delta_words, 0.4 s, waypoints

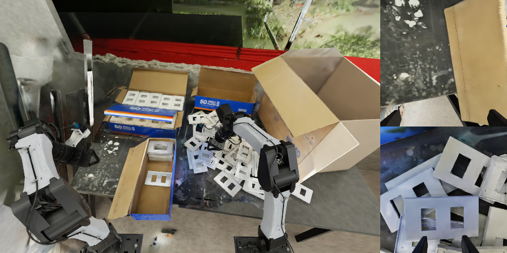R 119 743 510, -38 92 13, 32 0 95, 37. L -378 644 367, 26 91 31, 95 -20 -22, 89. Camera 841, 2 76 64, 100 -3 0

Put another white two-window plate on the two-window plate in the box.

R left 10 down 35 away 5 tipnear 5 ccw 1 tipleft 4 open 1 L up 1 near 1 tipaway 0 open 1
